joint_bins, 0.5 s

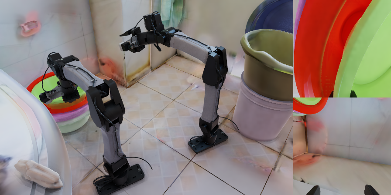R joints 22 95 101 -26 -14 -92, 453 -1 392, 75 57 -33, 30 15 94, 57. L joints 15 89 90 -67 5 -79, 349 316 225, 39 3 -92, 92 5 39, 16. Camera -491 362 875, 68 -35 -64, -45 -89 0

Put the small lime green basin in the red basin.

128 128 128 128 128 128 162 128 130 130 120 125 128 87
